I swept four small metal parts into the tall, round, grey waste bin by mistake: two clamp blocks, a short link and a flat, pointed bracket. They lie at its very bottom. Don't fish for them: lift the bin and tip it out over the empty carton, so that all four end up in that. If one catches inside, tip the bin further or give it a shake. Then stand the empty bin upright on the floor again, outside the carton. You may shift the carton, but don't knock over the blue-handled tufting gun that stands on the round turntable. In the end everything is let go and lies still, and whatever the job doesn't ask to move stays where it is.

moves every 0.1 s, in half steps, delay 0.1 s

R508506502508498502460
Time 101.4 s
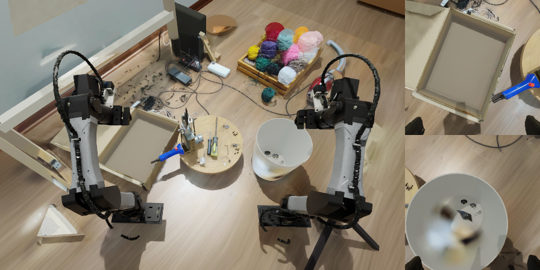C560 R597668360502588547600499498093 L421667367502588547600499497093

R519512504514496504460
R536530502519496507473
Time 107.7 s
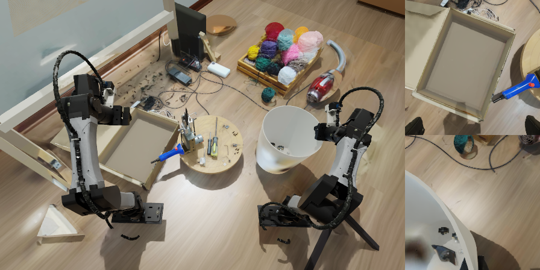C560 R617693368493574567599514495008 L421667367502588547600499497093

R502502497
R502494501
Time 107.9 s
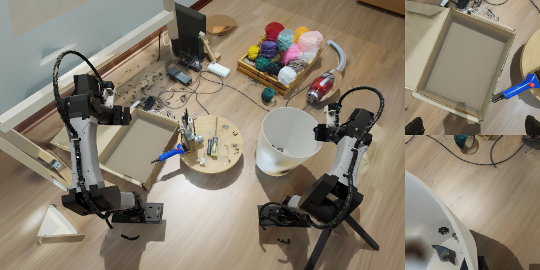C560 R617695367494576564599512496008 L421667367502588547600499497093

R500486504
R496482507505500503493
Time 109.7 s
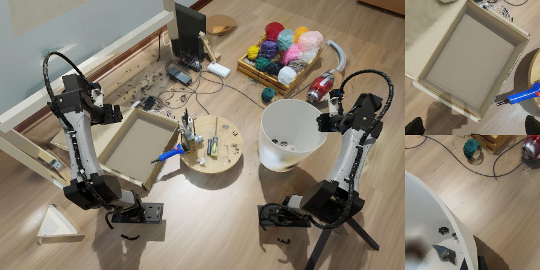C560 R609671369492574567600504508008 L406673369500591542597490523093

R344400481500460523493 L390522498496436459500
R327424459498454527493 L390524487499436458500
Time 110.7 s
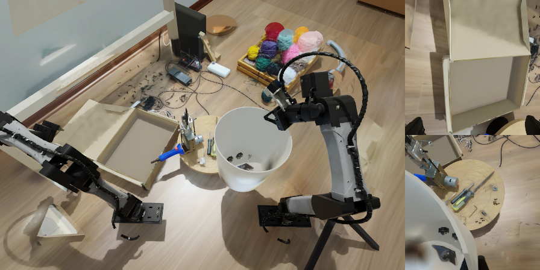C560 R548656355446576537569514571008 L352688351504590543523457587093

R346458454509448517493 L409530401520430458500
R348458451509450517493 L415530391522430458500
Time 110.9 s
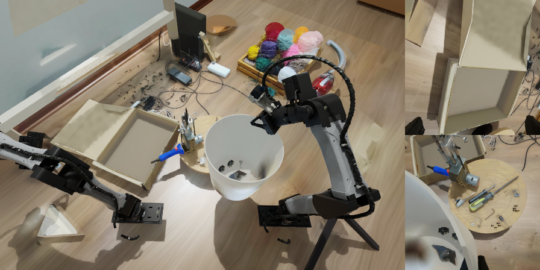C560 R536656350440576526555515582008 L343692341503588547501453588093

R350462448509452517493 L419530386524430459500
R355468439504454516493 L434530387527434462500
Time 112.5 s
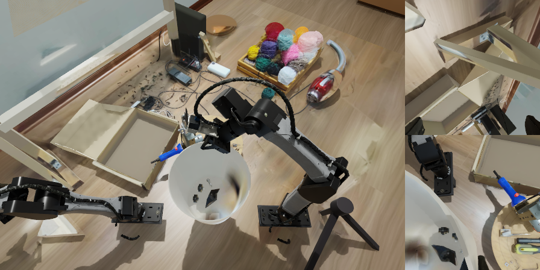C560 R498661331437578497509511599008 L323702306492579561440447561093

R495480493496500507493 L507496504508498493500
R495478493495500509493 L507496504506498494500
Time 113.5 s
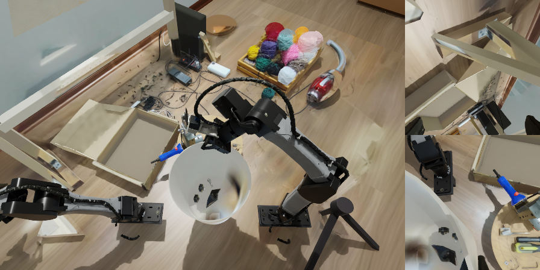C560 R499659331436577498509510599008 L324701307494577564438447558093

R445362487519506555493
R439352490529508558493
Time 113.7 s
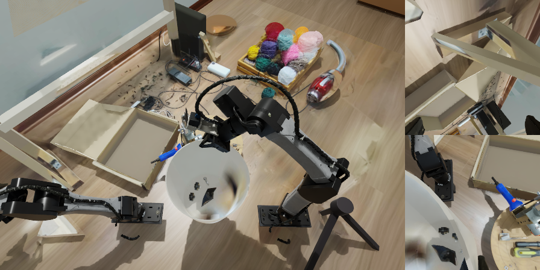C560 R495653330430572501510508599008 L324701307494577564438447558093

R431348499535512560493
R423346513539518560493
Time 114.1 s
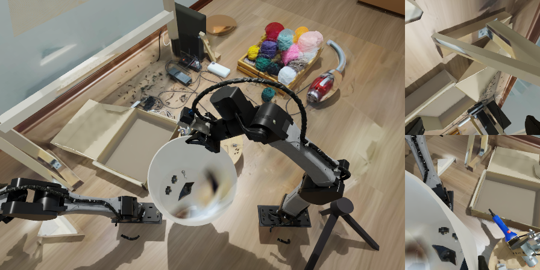C560 R485639327418556510510497599008 L324701307494577564438447558093

R413324538551534571493
R413326546555536573493
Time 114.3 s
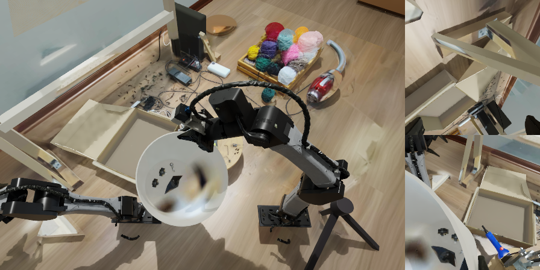C560 R478631327413546517514489598008 L324701307494577564438447558093

R413340558552542570493
R417348567552544570493
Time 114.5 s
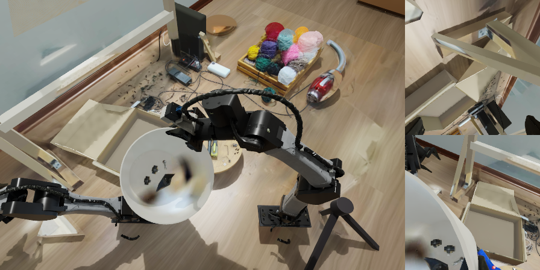C560 R471627328411537525520482596008 L324701307494577564438447558093

R420362578551548567493
R426366587553552568493
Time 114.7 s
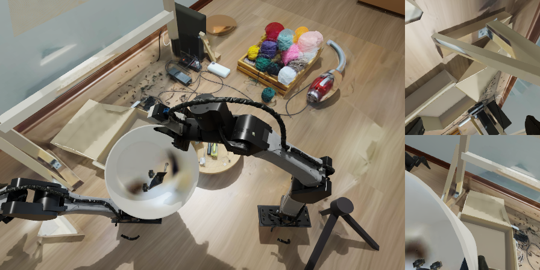C560 R462627332411530533526475593008 L324701307494577564438447558093

R439374597554556566493
R449380600553558563493
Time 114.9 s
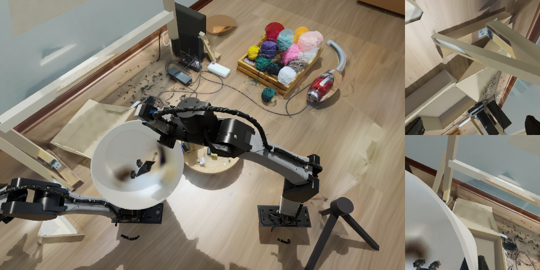C560 R454628338412522543535468588008 L324701307494577564438447558093

R465394612556560558493
R479404620557564554493
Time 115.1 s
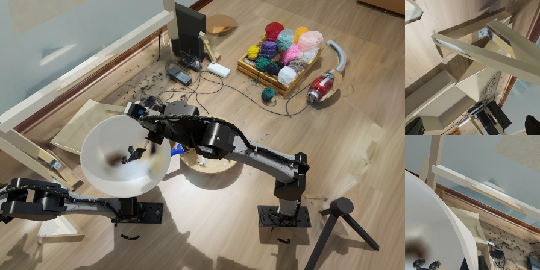C560 R447630345416515552544461581008 L324701307494577564438447558093

R494410617560564549493
R506410610563562546493
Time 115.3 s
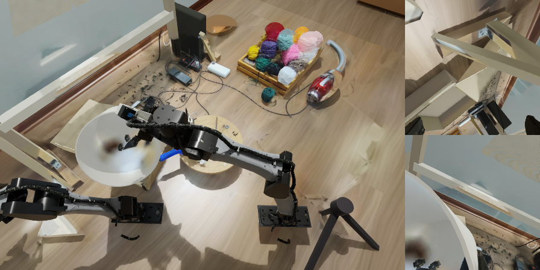C560 R440636351421509561550453572008 L324701307494577564438447558093

R521406600570562543493
R530398587575560542493
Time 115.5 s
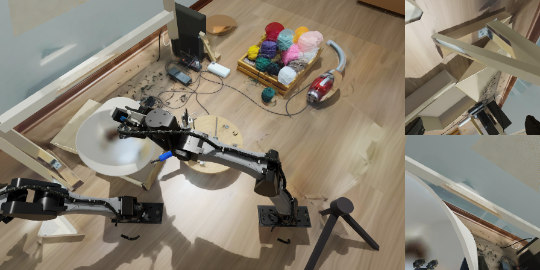C560 R436641359427503568555443561008 L324701307494577564438447558093

R537404568580558537493
R541412554582556534493
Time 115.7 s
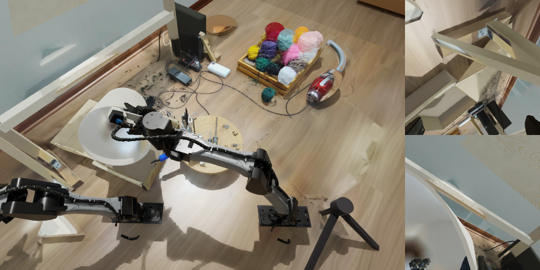C560 R433645366433493574558434547008 L324701307494577564438447558093

R545426538582552529493
R549440526581552524493
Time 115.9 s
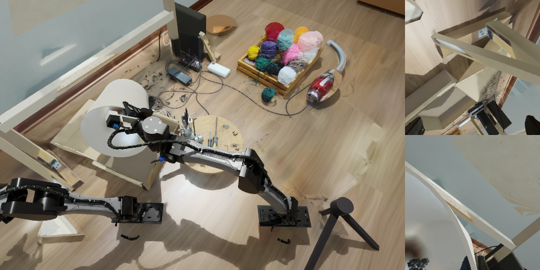C560 R430649369438483576559426531008 L324701307494577564438447558093

R548444505582544522493
R545442487586536520493
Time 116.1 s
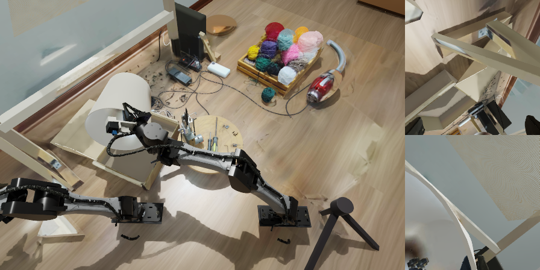C560 R428656372442474577557419516008 L324701307494577564438447558093

R547440474580530517493
R549436464575526514493
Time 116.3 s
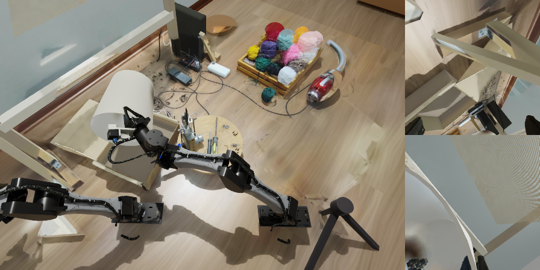C560 R426663373443467575552415502008 L324701307494577564438447558093

R552424458569524517493
R553422452564522517493
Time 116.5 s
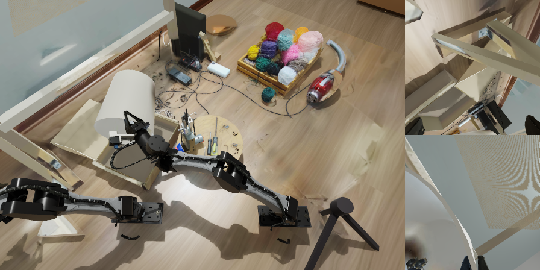C560 R425666372443461573549413491008 L324701307494577564438447558093

R550428450560518516493
R544440452557518513493
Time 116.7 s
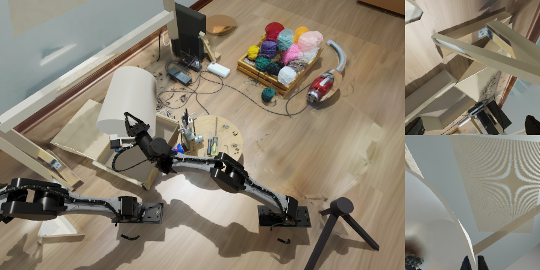C560 R426666371445455570547414482008 L324701307494577564438447558093

R541450450555516509493
R536458449552516507493
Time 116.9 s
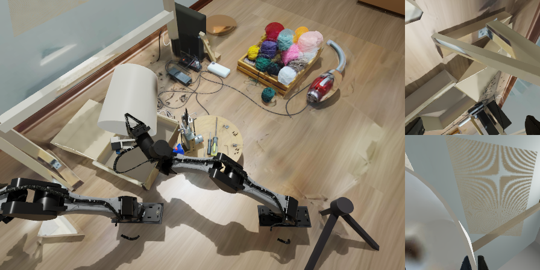C560 R427667369445451567545414473008 L324701307494577564438447558093

R536460447550514506493
R535458444552514507493
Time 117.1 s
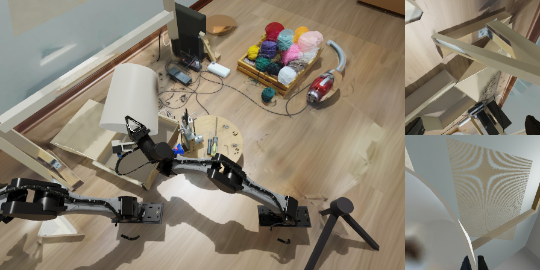C560 R426669368444448565540415467008 L324701307494577564438447558093

R536458442549514508493
R533464443549514508493
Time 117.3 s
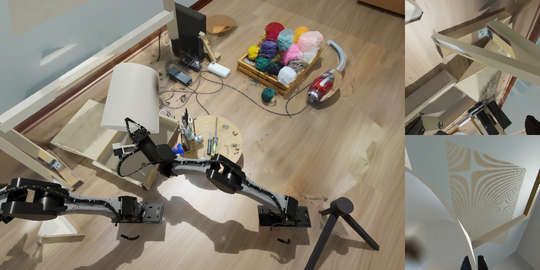C560 R427667366444443561539418459008 L324701307494577564438447558093

R530474453537514508493
R525484466526512506493
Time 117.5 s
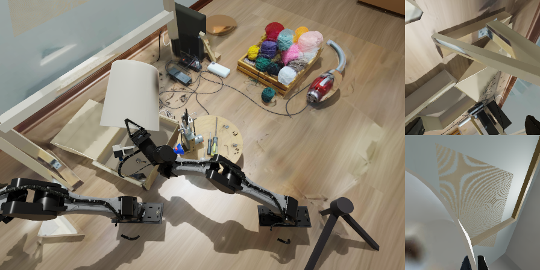C560 R428666363445438556539421452008 L324701307494577564438447558093

R521488475519510507493
R523486481515510506493
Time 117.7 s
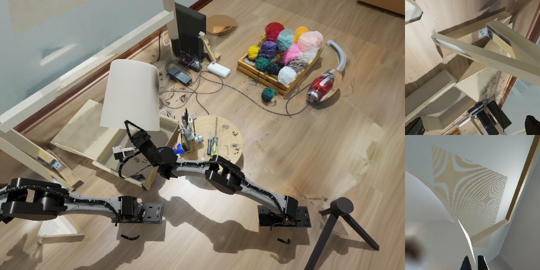C560 R428666362445437556538422450008 L324701307494577564438447558093

R534450513493506519493
R547412543470502531493
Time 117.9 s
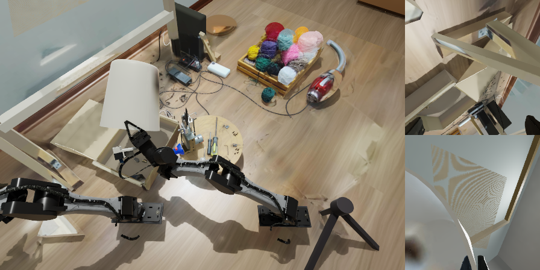C560 R428666362445437556539422450008 L324701307494577564438447558093

R555378557448492546493
R565338559435486557493
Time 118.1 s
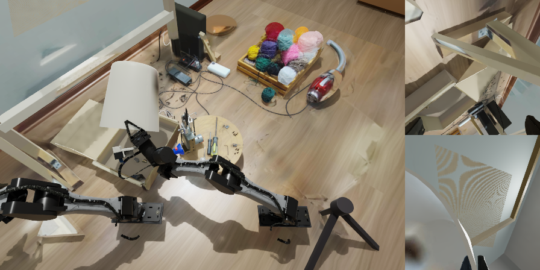C560 R426669365444444562541417463008 L324701307494577564438447558093

R579292539430480565493
R591262518428478572493
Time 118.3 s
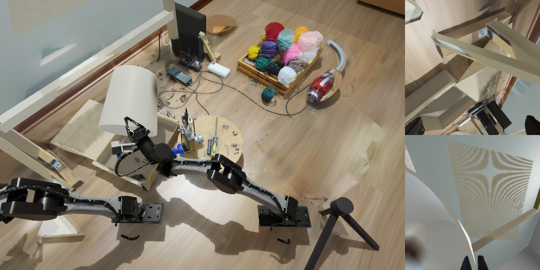C560 R427665370445455570548414482008 L324701307494577564438447558093

R591250483428468569493
R583262456429456563493
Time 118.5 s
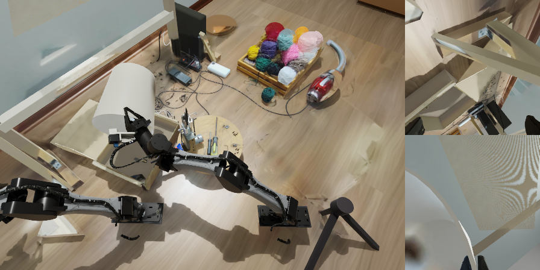C560 R431650371446462575559419502008 L324701307494577564438447558093

R581304441428454553493
R575346426424452544493
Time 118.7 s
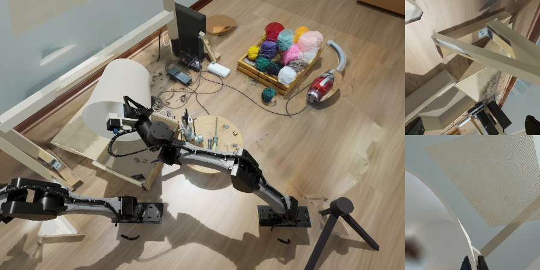C560 R436635368442469575567429522008 L324701307494577564438447558093

R575376407427450534493
R576392394428448528493
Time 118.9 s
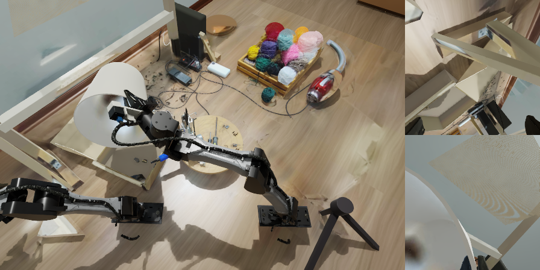C560 R439628362434480572566439544008 L324701307494577564438447558093

R591396384437450521493
R605394379443450518493
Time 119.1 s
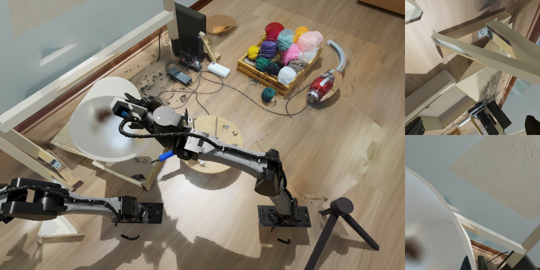C560 R443625354424493565559449563008 L324701307494577564438447558093

R625398388449456512493
R639406400454458508493
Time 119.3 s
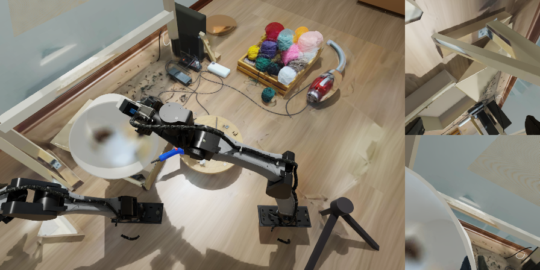C560 R449621345416503555549459577008 L324701307494577564438447558093

R644434415456462500493
R644458424458464492493
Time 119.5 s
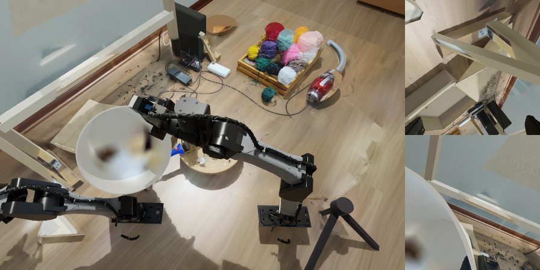C560 R459618336411512543537468587008 L324701307494577564438447558093

R634508444456470479493
R625550457455472467493
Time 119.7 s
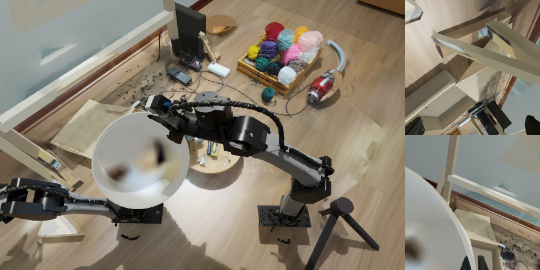C560 R469618331408523532527477593008 L324701307494577564438447558093

R611592468453474457493
R601622473453474450493
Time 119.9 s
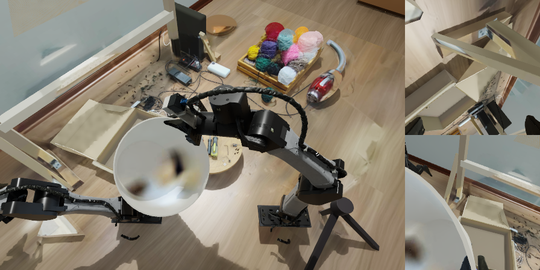C560 R479625330410537523519486597008 L324701307494577564438447558093

R593636475453476450493
R588640472453476450493
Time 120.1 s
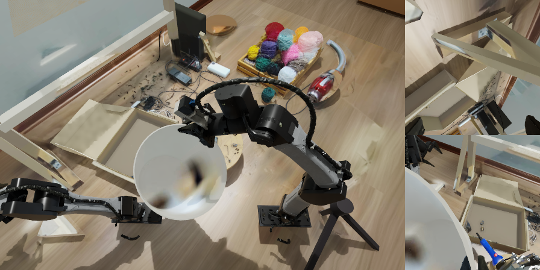C560 R486636330416553513513498599008 L324701307494577564438447558093

R572628475457478454493
R557614478460480461493
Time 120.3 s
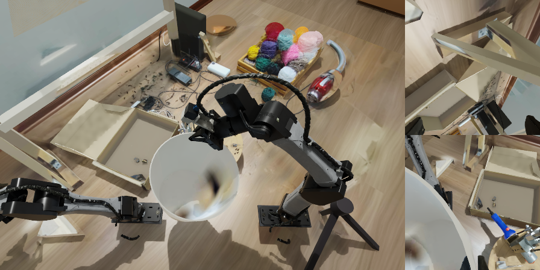C560 R493647329424565502510509599008 L324701307494577564438447558093

R536578491481488473493
R518560506499496478493
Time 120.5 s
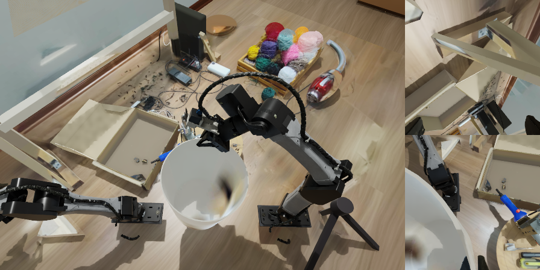C560 R497653328430571495509515598008 L324701307494577564438447558093

R506536510506498485493
R503524511506500490493
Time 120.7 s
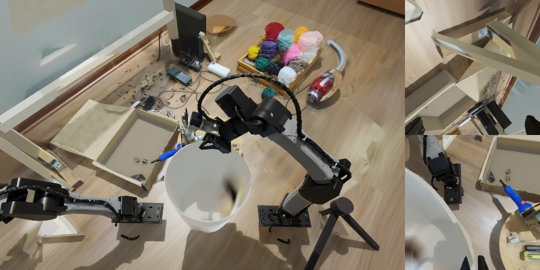C560 R497655328432573495508515599008 L324701307494577564438447558093

R503520511504500493493
R502516508504500493493
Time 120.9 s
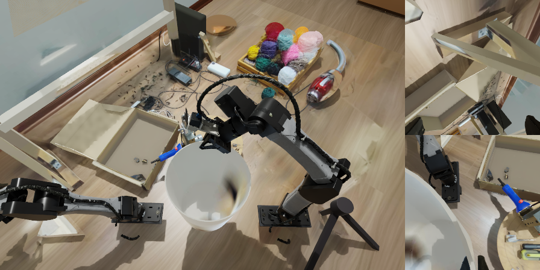C560 R497656329432574495508514599008 L324701307494577564438447558093

R503514506503500495493
R503514506503500495493
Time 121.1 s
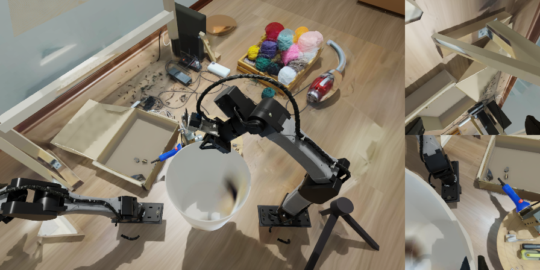C560 R497656329433574495508514599008 L324701307494577564438447558093

R503514506503502495493
R503514506
R502514508
R503514506
R503514506
R503514506
R503514506
R503514506
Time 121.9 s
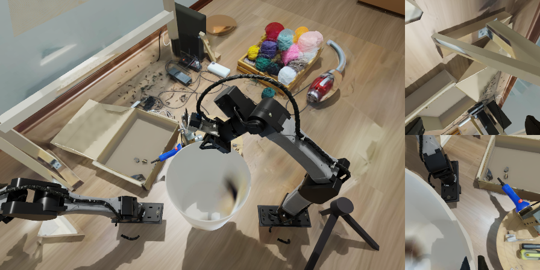C560 R497656329433574496508514599008 L324701307494577564438447558093

R503512506
R501508505
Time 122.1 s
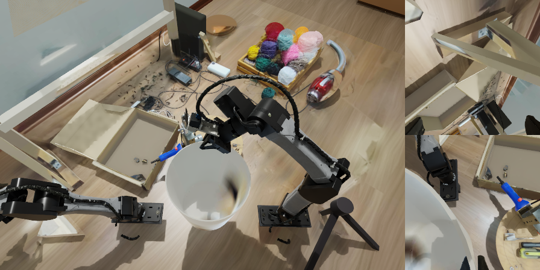C560 R498658329434575496509513599008 L324701307494577564438447558093

hold
hold
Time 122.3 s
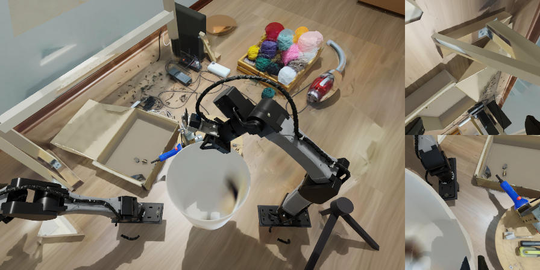C560 R498658330434575496509513599008 L324701307494577564438447558093

hold
hold
hold
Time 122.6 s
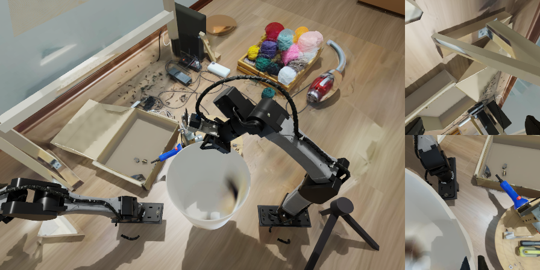C560 R498658330434575496509513599008 L324701307494577564438447558093

hold
hold
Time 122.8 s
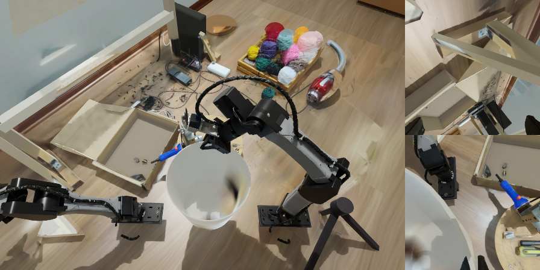C560 R498658330434575497509512599008 L324701307494577564438447558093

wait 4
R501504498502498504493
R503510499503498506493
